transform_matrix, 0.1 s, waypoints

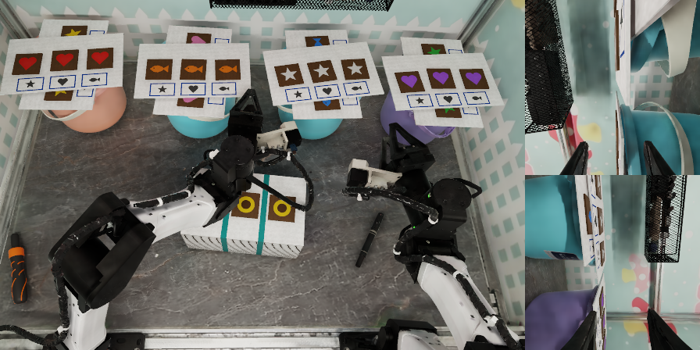R 382 -286 236, 97 22 -1, 1 0 100, 45. L 480 -9 199, 99 -13 -1, 0 2 -100, 45. Camera 3 -1 873, 42 -4 -91, -1 -100 5
right matrix: -0.223 0.013 0.975 0.382 0.975 -0.002 0.223 -0.286 0.005 1.000 -0.012 0.236; gripper: 0.045
left matrix: -0.133 -0.004 0.991 0.480 -0.991 0.016 -0.133 -0.009 -0.015 -1.000 -0.006 0.199; gripper: 0.045

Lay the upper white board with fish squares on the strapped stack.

right matrix: -0.224 0.021 0.974 0.383 0.975 -0.004 0.224 -0.285 0.008 1.000 -0.020 0.236; gripper: 0.044
left matrix: -0.143 -0.019 0.989 0.489 -0.990 0.014 -0.143 -0.007 -0.011 -1.000 -0.021 0.194; gripper: 0.044
